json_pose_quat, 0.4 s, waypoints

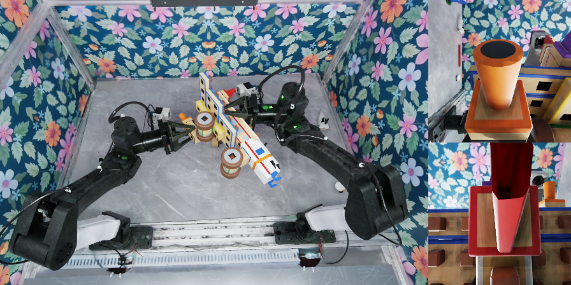R 267 -33 341, 3 100 -1, -3 0 -100, 32. L 259 65 263, 28 -96 -3, 5 -2 100, 32. Camera -148 10 877, 51 -2 -86, -3 -100 1
{"right": {"position": [0.267, -0.033, 0.341], "rotation": [0.705, -0.709, 0.020, 0.000], "gripper": 0.032}, "left": {"position": [0.259, 0.065, 0.263], "rotation": [0.692, 0.708, 0.116, 0.082], "gripper": 0.032}}

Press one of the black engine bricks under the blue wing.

{"right": {"gripper": 0.000}, "left": {"position": [0.256, 0.063, 0.276], "rotation": [0.701, 0.699, 0.101, 0.099], "gripper": 0.000}}
